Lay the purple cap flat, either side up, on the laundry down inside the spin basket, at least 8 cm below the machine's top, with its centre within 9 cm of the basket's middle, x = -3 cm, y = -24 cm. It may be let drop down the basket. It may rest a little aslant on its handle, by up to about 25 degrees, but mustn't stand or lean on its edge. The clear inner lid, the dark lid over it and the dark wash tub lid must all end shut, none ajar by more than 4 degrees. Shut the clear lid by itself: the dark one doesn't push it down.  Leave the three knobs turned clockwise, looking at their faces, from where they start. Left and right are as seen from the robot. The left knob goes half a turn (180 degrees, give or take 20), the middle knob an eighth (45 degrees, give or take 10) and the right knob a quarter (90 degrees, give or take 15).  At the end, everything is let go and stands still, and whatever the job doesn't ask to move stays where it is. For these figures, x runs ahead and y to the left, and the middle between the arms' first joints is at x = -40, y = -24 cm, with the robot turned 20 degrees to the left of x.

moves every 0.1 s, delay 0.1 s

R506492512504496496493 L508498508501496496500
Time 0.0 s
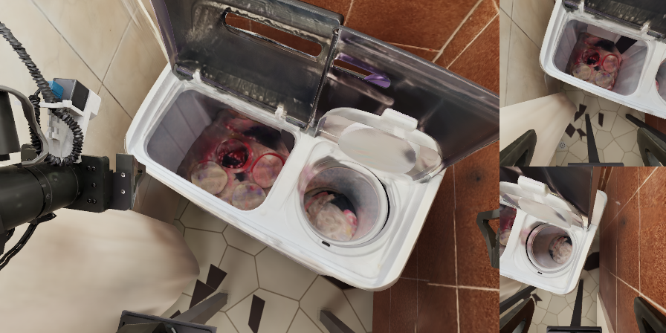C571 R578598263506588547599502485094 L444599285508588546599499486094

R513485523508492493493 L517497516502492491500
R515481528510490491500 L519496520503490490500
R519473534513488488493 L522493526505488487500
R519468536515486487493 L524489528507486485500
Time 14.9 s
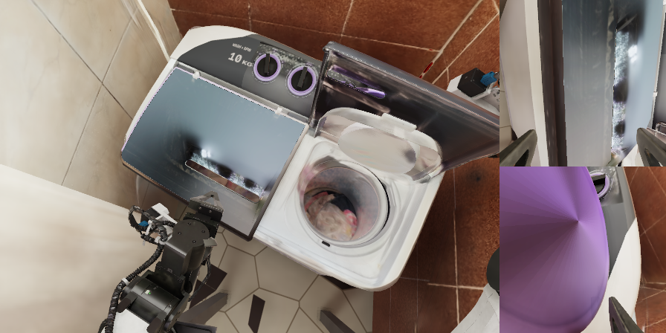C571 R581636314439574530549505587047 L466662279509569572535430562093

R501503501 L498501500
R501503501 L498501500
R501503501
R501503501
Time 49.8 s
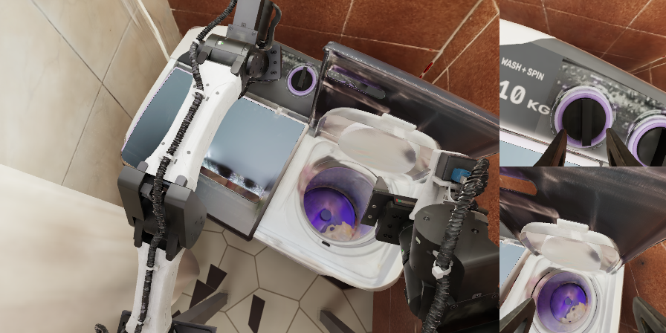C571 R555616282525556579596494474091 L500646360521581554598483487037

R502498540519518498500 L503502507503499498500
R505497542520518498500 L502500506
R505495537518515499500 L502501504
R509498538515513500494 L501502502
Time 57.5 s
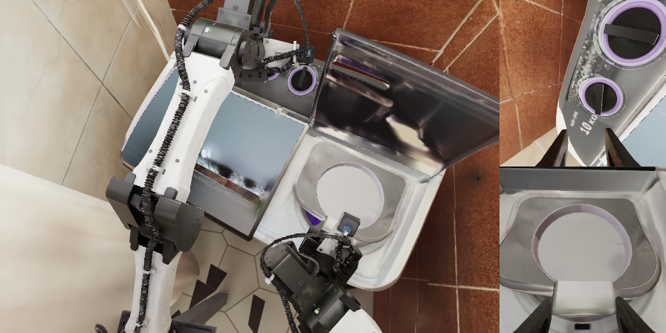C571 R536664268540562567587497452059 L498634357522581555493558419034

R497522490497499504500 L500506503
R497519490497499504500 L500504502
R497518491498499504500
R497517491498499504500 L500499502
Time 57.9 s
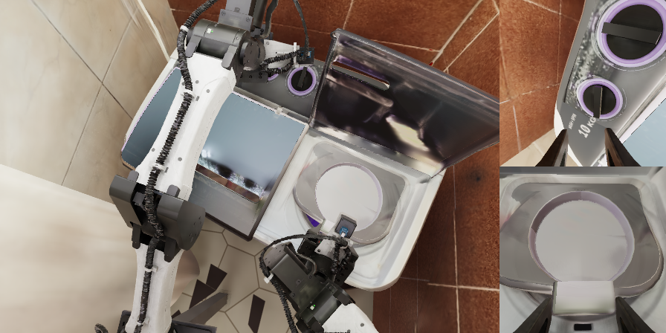C571 R535669267539564566587497451059 L498635357521581554493557418034

R497517491497499504500
R497516490497498504500 L500499502
R497516490497498504500
R498514490497498504500 L500498501
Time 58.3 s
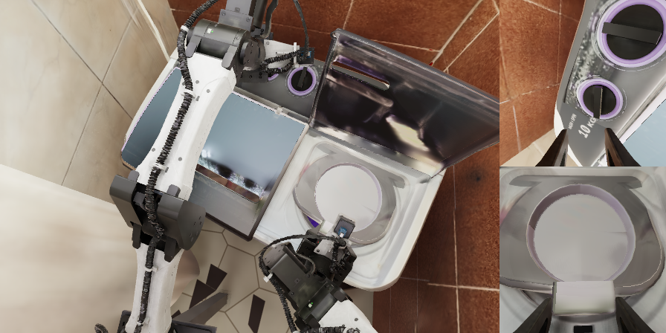C571 R535671267540564566587497451059 L498636357521581554493557418034

R498513491497498503500
R498513491497498503500
R498513491497498503500
R498513491497498504500
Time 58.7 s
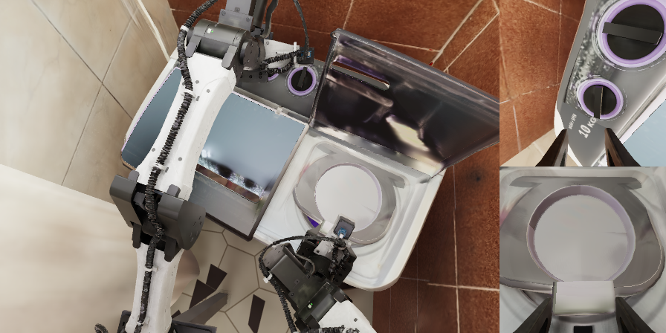C571 R535671267540564566587497451059 L498635357522581554493557418034

R498513491497498504500
R498513491497498504500
R498513491496498504500
R498513491496498504500
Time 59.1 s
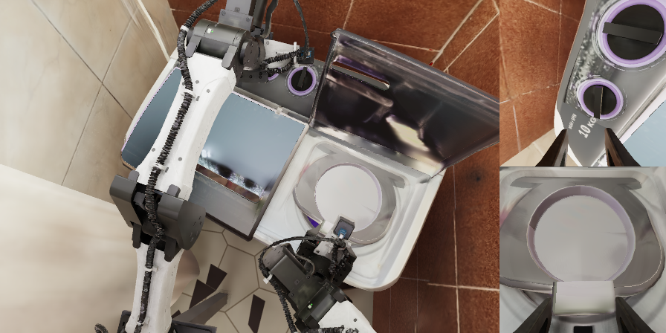C571 R535671267540563566587497451059 L498635357522581554493557418034

R498513491496498504517 L500499501496482487500
R498513491496498504517 L500499501491464474500
R498495492497496500517 L500500500487454468500
R500473495499494494507 L499501499486452466500
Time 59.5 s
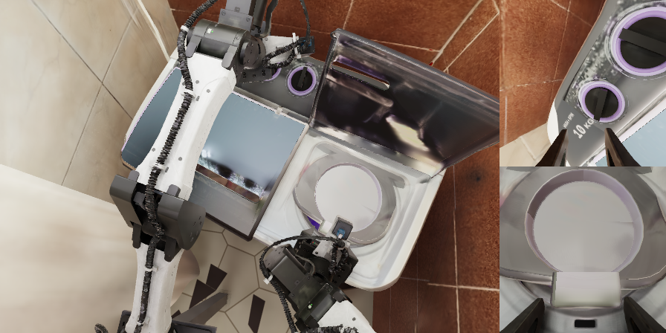C571 R534675266536568564588499452077 L499635358522580555515553417034

R500461496499492491500 L499500498487455469500
R502450504500489486500 L499500498486453467500
R504445511499487483500 L499500498485450465500
R507454510499488482500 L499500498487457470500
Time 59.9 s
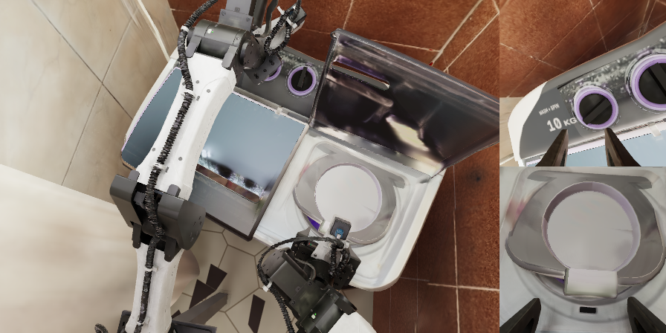C571 R531667265532568566591496460082 L499635358522580556565530430034

R511454515499487480500 L499500498486455469500
R514454519499487477500 L499500498485452466500
R514458518500489480500 L499501498487459472500
R512453522501488480500 L498504496485457470500
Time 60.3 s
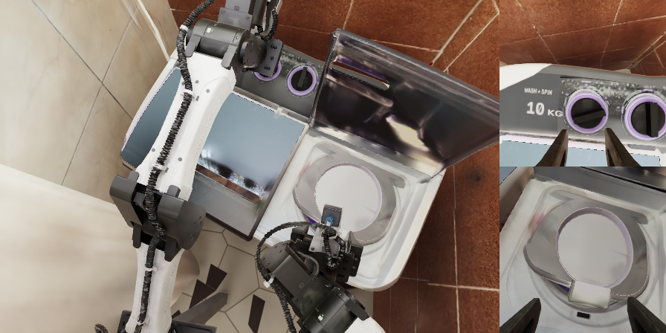C571 R531657269532566568595482474082 L499634359522579557594499465034

R512450523501486479500 L498504496484453467500
R512454520502489482500 L498506496486460473500
R510450521502488482500 L498506496485457470500
R510449522501486481500 L498506496484453468500
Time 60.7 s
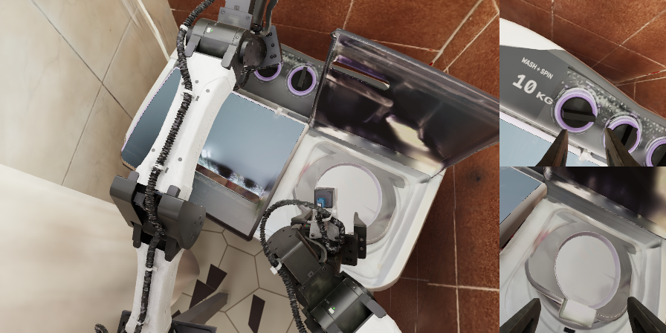C571 R532648275531562572594468487082 L499634359522579557595468507034

R510454520501489483500 L498506496486460473500
R509451521502488483500 L498505496485457471500
R508449521501486482500 L499505496484454467500
R508454518501488485500 L499506495486461473500
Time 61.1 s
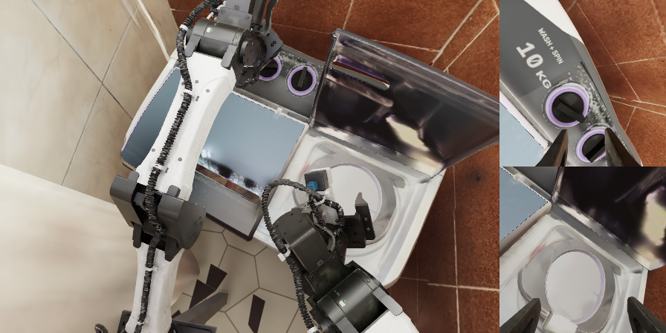C571 R532639282531559575589455499082 L499633359522579557570446547034

R509450519502487484505 L498507495484458471500
R509448520501486483505 L498507495483454468500
R509452517502488486500 L498507495485461473500
R508448519502488485500 L499518496489474482500
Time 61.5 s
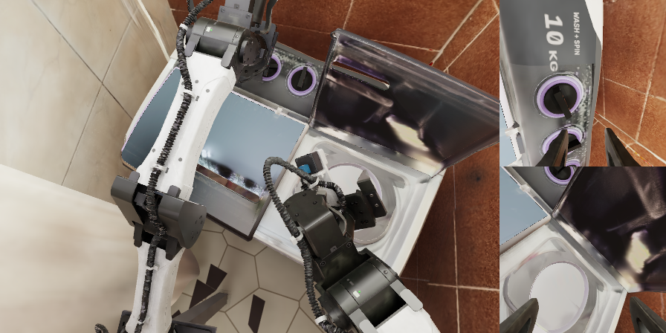C571 R533630288528557578581443512086 L499633359523578558525438574034

R508449519501486483500 L501527499492486491500
R507454516501488486500 L501528499495493497500
R508453519501488485500 L502518502499497499500
R507455519499486482500 L504520505
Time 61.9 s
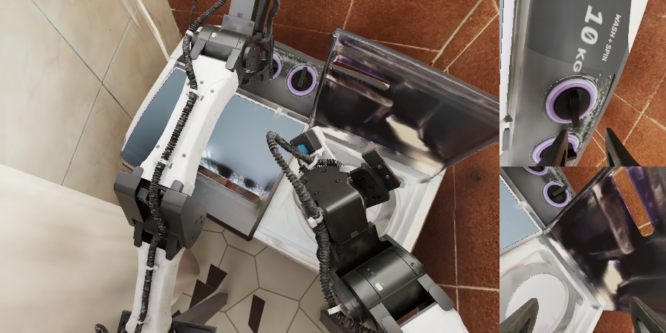C571 R533619294524553581572434522086 L499640359521581555505443582034

R507462517499488484500 L503516503
R507460518499487483500 L503516503
R507460519498486482500 L503519501
R507464517499489485500 L503518500
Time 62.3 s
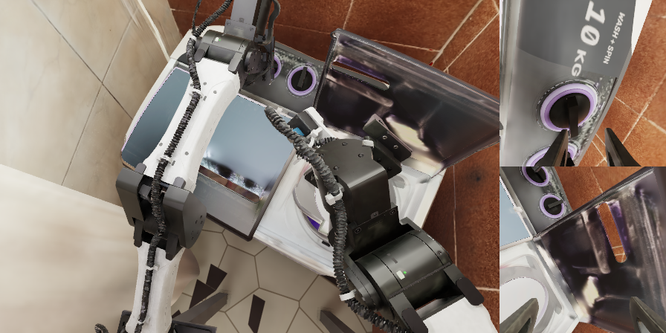C571 R534609300520552583559426532086 L500642361522579557503441581034

R508461517500488485500 L502521499498501502500
R507464514499488485500 L502523498497501502500
R507464515499488485500 L502523498497501502500
R507471510500492489500 L502519498497501502500
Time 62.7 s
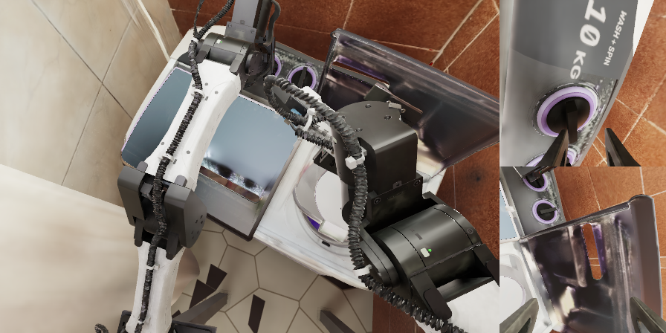C571 R534600306516551585545420540086 L500643362522579558503441580034

R506475507500493490500 L502518497497501502500
R507478506500494491500 L501517496497501503500
R507476508501494491500 L501515496498501502500
R508476507502495493500 L501514496498501502500
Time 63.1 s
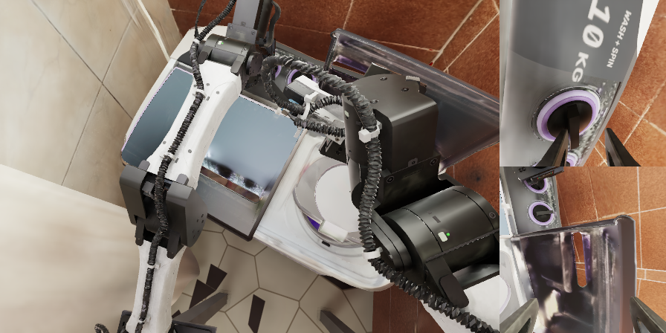C571 R534596309513551585535417545086 L500645362522579557502441580034

R508477505502496493500 L501513495497501502500
R507478505502497494500 L501508496498501502500
R507479505502497494500 L501508495498501502500
R508479505502498495500 L501508496498501502500
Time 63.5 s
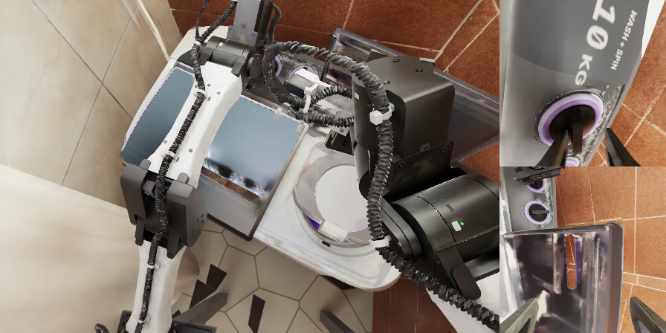C571 R534593311512551585528416547086 L500646362522579557502441581034

R509480504502498496500 L499508496498501502500
R508482502502499497500 L499508496498501502500
R508484500503500497500 L499508496498501502500
R507486500503501498500 L499508496498501502500
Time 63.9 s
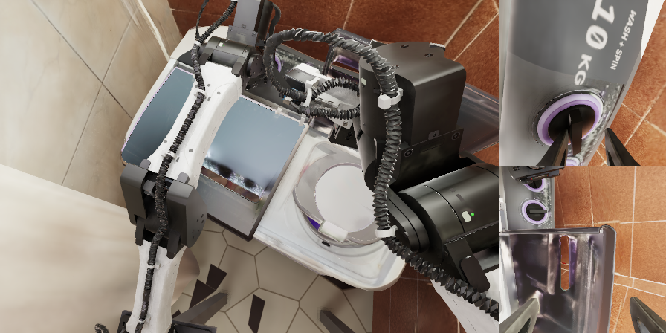C571 R534591312511552585524416548086 L500646363522579557502441580034

R507486500503501498500 L499508495497501502500
R507486500503501499500 L499508495497501502500
R507486500503501499500 L500508495497501502500
R507487500503501499500 L499508495497501502500
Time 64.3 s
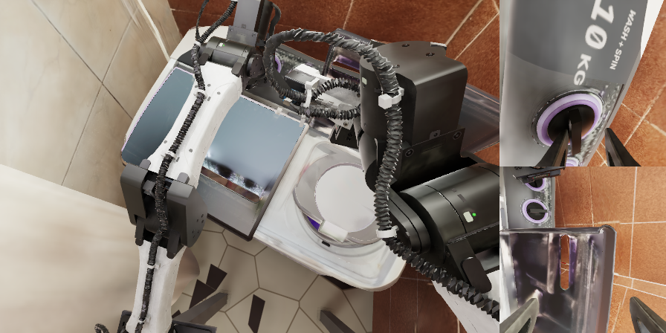C571 R535590312511552585523416548086 L500646363522579558502440580034

R505490500 L499508496498500502500
R503494499 L498508496498500502500
R501495499 L498508496498500502500
R501497499 L498508496497500502500
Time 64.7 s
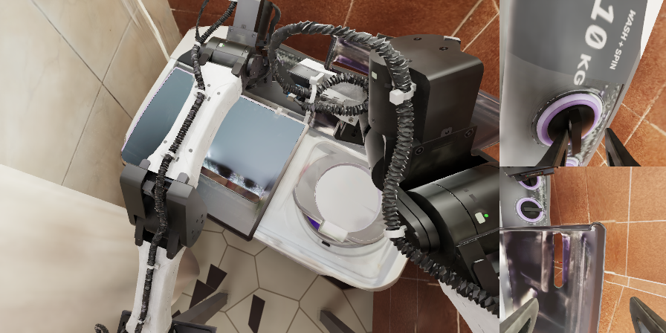C571 R536588313511550586523415547086 L500646363523578558502440580034

R501497499 L498508496497500502500
R501497499 L498508496497500502500
R501498499 L498507496497500502500
R501498499 L498508496497500502500
R500498499 L498508496497500502500
R500498499 L498508496497500502500
R500498499 L498508496497500502500
R501498499 L498508496497500502500
R500498499 L498507496497500502500
R501498499 L498507496497500502500
R500498499 L498508496497500502500
L498508496497500502500
L498508496497500502500
L498508496497500502500
R507506510 L498508496497500502486
R513514521 L498508496497500502486
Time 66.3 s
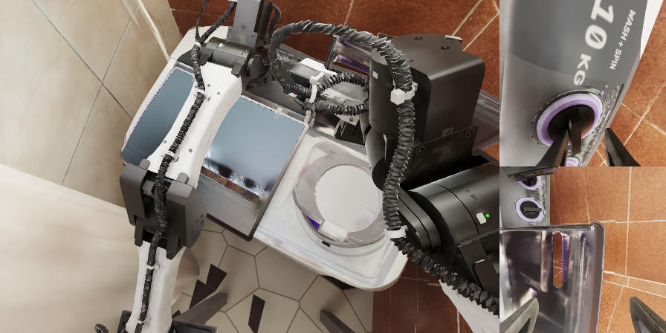C571 R536588313512550586523415547086 L500646363522579558502440580032

R516519529501500501500 L498506497498500502492
R510528530 L499504499499500502488
R501539528 L499504499499500502488
R489542510498496500486 L499502501500500501493
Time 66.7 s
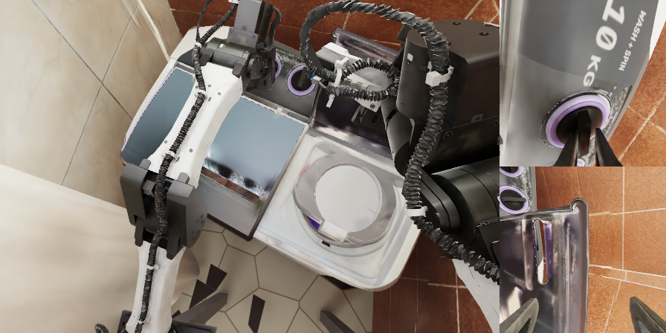C571 R543588317515547587525413543086 L500647361522580555503443582013

R481538494498497500485 L499500503
R475528480499497500483 L499501503505513510500
R471510468502498501491 L500500503508526519500
R471511464500498501495 L500501503510533524500
